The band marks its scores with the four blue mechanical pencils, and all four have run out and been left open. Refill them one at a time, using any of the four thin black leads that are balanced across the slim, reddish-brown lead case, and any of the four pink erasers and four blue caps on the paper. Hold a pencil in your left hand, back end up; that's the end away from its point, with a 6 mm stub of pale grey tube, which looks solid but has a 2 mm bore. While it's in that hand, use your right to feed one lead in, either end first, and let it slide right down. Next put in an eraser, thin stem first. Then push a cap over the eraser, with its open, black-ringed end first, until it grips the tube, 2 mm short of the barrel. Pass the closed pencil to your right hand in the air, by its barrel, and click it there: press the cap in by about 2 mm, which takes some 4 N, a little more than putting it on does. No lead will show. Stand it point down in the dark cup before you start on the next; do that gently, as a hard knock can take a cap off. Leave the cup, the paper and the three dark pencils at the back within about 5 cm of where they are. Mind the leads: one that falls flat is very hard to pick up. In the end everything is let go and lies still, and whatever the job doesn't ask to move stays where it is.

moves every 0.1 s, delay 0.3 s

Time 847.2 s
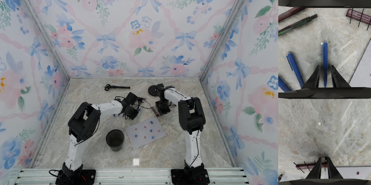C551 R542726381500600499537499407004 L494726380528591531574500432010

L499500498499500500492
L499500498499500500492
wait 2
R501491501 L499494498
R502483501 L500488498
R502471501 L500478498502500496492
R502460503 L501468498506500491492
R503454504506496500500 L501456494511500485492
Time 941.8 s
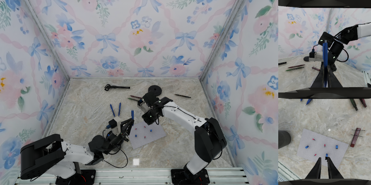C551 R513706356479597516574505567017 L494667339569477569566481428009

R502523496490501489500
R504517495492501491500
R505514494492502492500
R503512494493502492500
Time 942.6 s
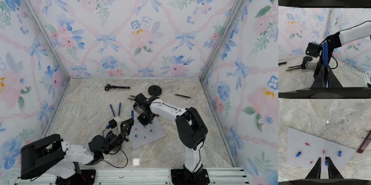C551 R511717358494600506574500567017 L494667339569477569566481428009

R504511493493502493500
R505508492494502494500
R506506491494501495500
R506504492494501496500
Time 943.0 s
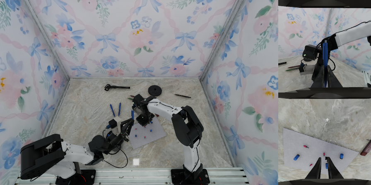C551 R510720358497600504574500567017 L494667339569477569566481428009

R506504492494501496500
R505504492494501496500
R505504493495501496500
R505504493495501497500
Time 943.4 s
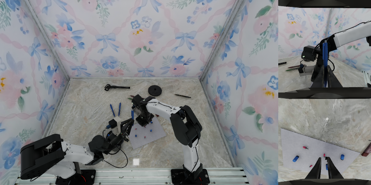C551 R510720358498600503574499567017 L494667339569477569566481428009

R504503494496501497500
R502501496
hold
hold
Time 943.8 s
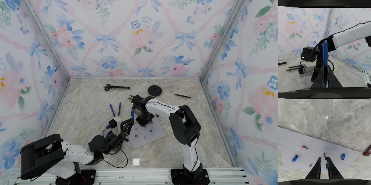C551 R512721357501600500575500567017 L494667339569477569566481428009

hold
hold
hold
R499503501501499501500
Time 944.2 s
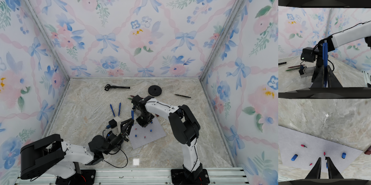C551 R512721356502600498575500566017 L494667339569477569566481428009

R499505501501498501500
R499508501501497501500
R500511500500496500500
R501511499500496500500
R502513498499497499500
R502513497
R502513498
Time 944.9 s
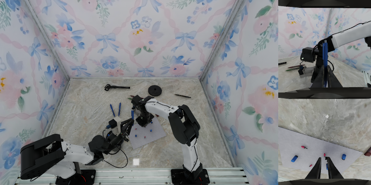C551 R511722357501600499574500567017 L494667339569477569566481428009

R503512497
R503511498
R502510498
R502508498
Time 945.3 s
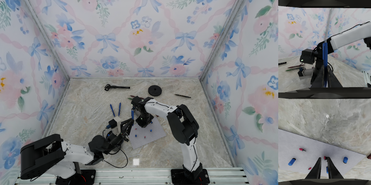C551 R511725357501600499574500567017 L494667339569477569566480428009

R502507498
R503506497
R503506497
R503506497
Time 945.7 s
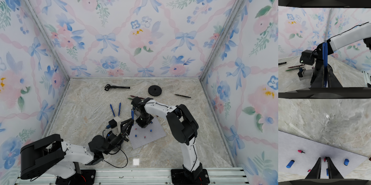C551 R511726357501600499574500567017 L494667339569477569566480428009

R502505498
R501503499
R501503499
R501503499
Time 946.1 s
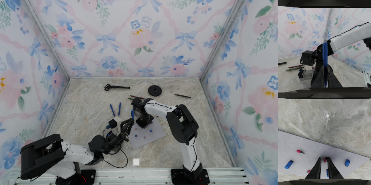C551 R511726356502600499573500568017 L494667339569477569566480428009

R501503499
R501503499
R501503499
R501503499
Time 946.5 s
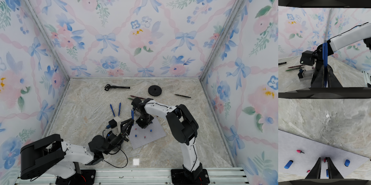C551 R511726356502600499573500569017 L494667339569477569566480428009

R501503499
R501503499
R501503499
R501504499
R501505499
R501505499
R501505499
R501505499
R501505499
R501505499
R501505499
R501505499
R501505499
R501505499
R501505499
R501505499
R501505499
R501505499
R501503499
R501500499
R501500499500500500482
R501501499500500500482
R501501499500500500495
R502501498
R502500499
R501501499
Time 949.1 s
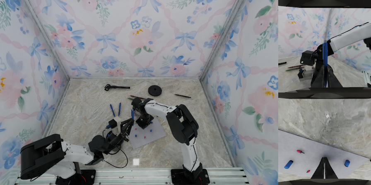C551 R511726356501600499573500569004 L494667339569477569566480428009

R502500499
R502501499
R502493499
R502486499
R504475499502501504497
R505463499506501509497
R507446500511501516497
R504433503515500522497
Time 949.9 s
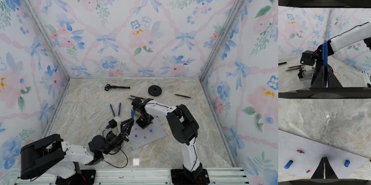C551 R512726356501600499572500569004 L494667339569476569566481428009

R502428507517501525497
R500430506517501525497
R498433502517500525497
R497435499516499525497
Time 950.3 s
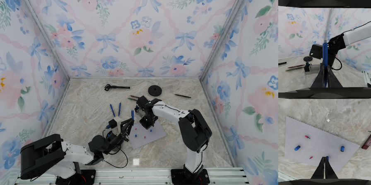C551 R515712353487599509572503569004 L494667339569476569566480428009

R496433498517499526497
R495431498517499526497
R494430497517500527497
R493430496517500527497
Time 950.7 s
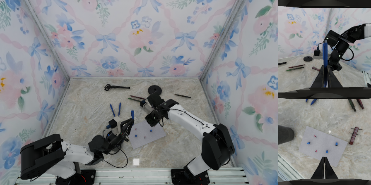C551 R517695352466591523571509570004 L494667339569476569566481428009

R491430495517500527497
R490429494517500527497
R487427494517500527497
R486426493517500528497
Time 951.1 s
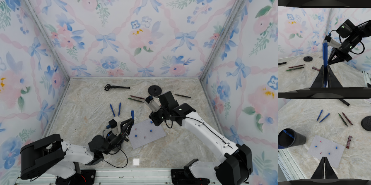C551 R517678349447577536568513572004 L494667339569476569566481428009

R481426493518501528497
R477427493518501528497
R470432494517500528497
R468437498517501527497
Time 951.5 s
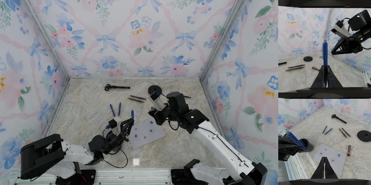C551 R513660346431555547564518574004 L494667339569476569566481428009

R470447504516503524497
R473454507515504522497
R483459509512505519497
R486464510511505517497
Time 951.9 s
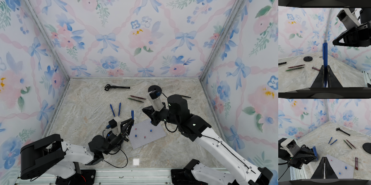C551 R503651343421538549559520579004 L494667339569476569566481428009

R488466509510504516497
R490468506509503514497
R492472503508502512497
R495474501507502511497
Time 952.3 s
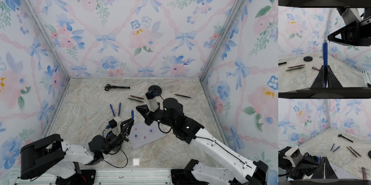C551 R497649345419527553558520579004 L494667339569476569566481428009

R495477499506502510497
R497478500505502509497
R497478500504502508497
R498478500504502508497
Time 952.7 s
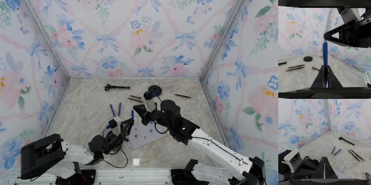C551 R494649345418523553558520579004 L494667339569476569566481428009

R498479499504502508497
R499480499504502507497
R500480499503502507497
R500481499503501506497
